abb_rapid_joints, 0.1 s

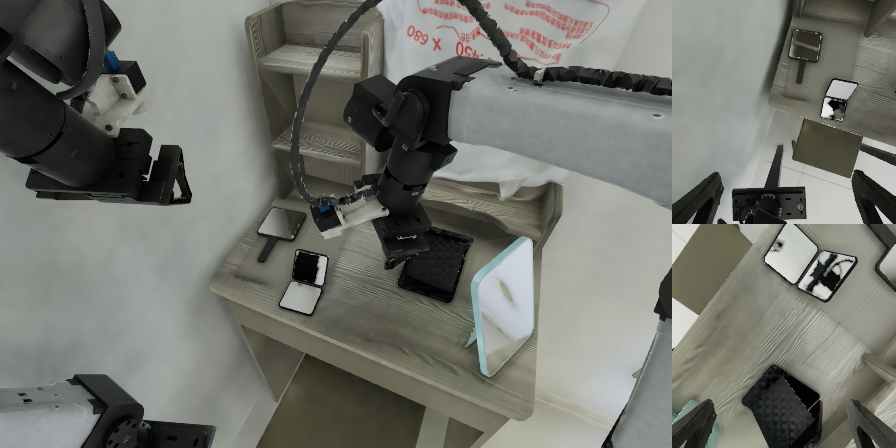R joints 44 106 99 -70 -5 -68, 274 -24 164, 10 21 -97, 92 36 17, 93. L joints -27 65 92 -91 -13 -23, 198 251 308, 48 0 -88, -2 -100 -1, 93. Camera -87 -4 555, 70 9 -71, 8 -100 -4
T_ROB_R: MoveAbsJ [44.3,105.9,98.7,-70.2,-4.6,-67.6], vmax, fine, tool0;
T_ROB_R: g_MoveTo 93.2;
T_ROB_L: MoveAbsJ [-27.0,64.8,92.0,-91.2,-12.6,-22.5], vmax, fine, tool0;
T_ROB_L: g_MoveTo 93.2;

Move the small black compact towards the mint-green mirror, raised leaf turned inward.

T_ROB_R: MoveAbsJ [52.3,116.1,107.3,-70.9,1.0,-82.3], vmax, fine, tool0;
